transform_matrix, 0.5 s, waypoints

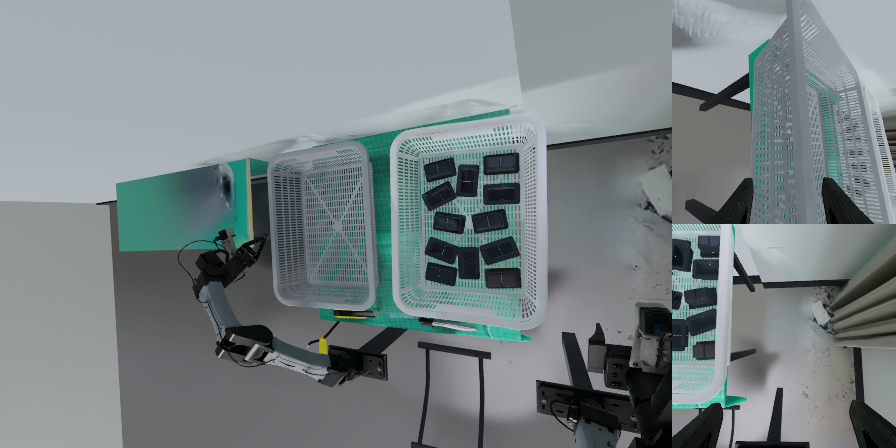R 273 -350 308, 48 2 -88, 2 -100 -1, 92. L 412 565 145, 68 -56 -47, -2 -65 76, 50. Camera 469 -217 1038, -1 49 -87, -3 -87 -49
right matrix: 0.878 0.016 0.479 0.273 0.008 -1.000 0.018 -0.350 0.479 -0.012 -0.878 0.308; gripper: 0.092
left matrix: 0.732 -0.020 0.681 0.412 0.505 -0.654 -0.563 0.565 0.456 0.756 -0.469 0.145; gripper: 0.050

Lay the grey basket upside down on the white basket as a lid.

left matrix: 0.755 0.028 0.655 0.444 0.534 -0.606 -0.590 0.520 0.380 0.795 -0.473 0.126; gripper: 0.032
